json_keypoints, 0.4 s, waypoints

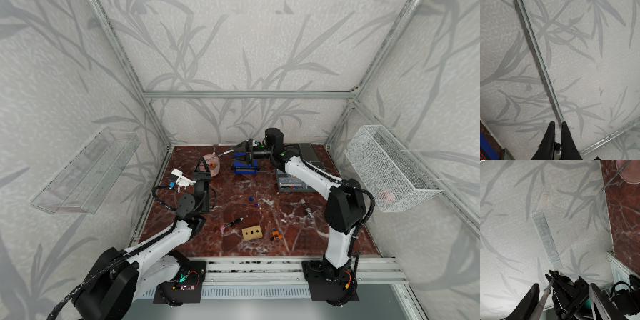R 403 88 296, 8 99 -15, -32 -11 -94, 47. L 336 209 333, 94 7 35, -31 -29 91, 5. Camera -45 55 798, 63 1 -77, 0 -100 -1
{"right": {"points": [393.3, -30.3, 313.0, 414.0, 91.7, 326.9, 393.0, 84.2, 264.2]}, "left": {"points": [223.5, 200.6, 291.1, 331.9, 205.2, 343.9, 339.8, 212.4, 321.2]}}

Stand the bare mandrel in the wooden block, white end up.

{"right": {"points": [390.8, -28.6, 334.2, 402.0, 91.3, 332.3, 397.0, 89.8, 313.0]}, "left": {"points": [223.2, 200.7, 291.9, 332.0, 206.2, 343.2, 338.4, 211.9, 325.1]}}
